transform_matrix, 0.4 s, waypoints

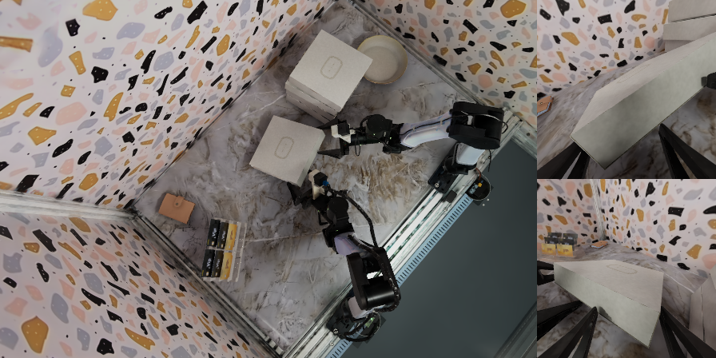R 417 -61 106, 74 64 -22, 66 -76 0, 79. L 394 78 74, 94 -21 -27, -28 -92 -26, 82. Camera 367 282 1164, 10 -13 -99, -79 -62 0
right matrix: 0.162 0.655 0.738 0.417 0.143 -0.755 0.640 -0.061 0.976 0.002 -0.216 0.106; gripper: 0.079
left matrix: 0.193 -0.279 0.941 0.394 -0.322 -0.924 -0.208 0.078 0.927 -0.263 -0.268 0.074; gripper: 0.082

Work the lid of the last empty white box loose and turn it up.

right matrix: 0.157 0.660 0.734 0.417 0.141 -0.751 0.645 -0.059 0.977 0.002 -0.211 0.107; gripper: 0.080
left matrix: 0.165 -0.223 0.961 0.398 -0.315 -0.935 -0.163 0.084 0.935 -0.275 -0.224 0.084; gripper: 0.072
